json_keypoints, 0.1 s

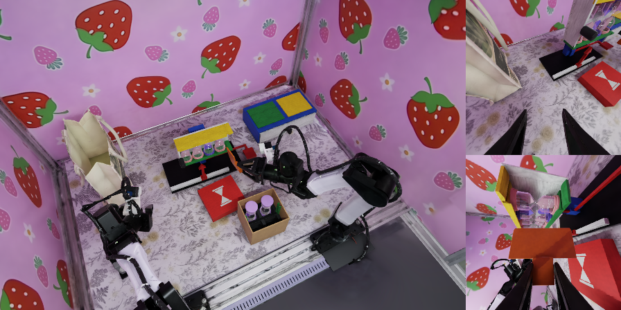R 322 -75 164, 69 71 -13, -1 -18 -98, 29. L 326 287 157, 70 -42 -57, -51 -86 0, 52. Camera -185 196 1096, 50 -24 -83, -43 -90 -1
{"right": {"points": [239.0, -160.5, 180.1, 322.1, -70.8, 188.2, 321.8, -79.8, 139.6]}, "left": {"points": [241.7, 337.5, 226.3, 307.7, 256.3, 157.5, 344.3, 318.1, 157.2]}}

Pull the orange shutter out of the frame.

{"right": {"points": [236.8, -185.4, 197.8, 299.9, -82.0, 187.8, 304.0, -95.0, 152.1]}, "left": {"points": [241.5, 337.5, 226.5, 307.6, 256.4, 157.6, 344.2, 318.0, 157.4]}}
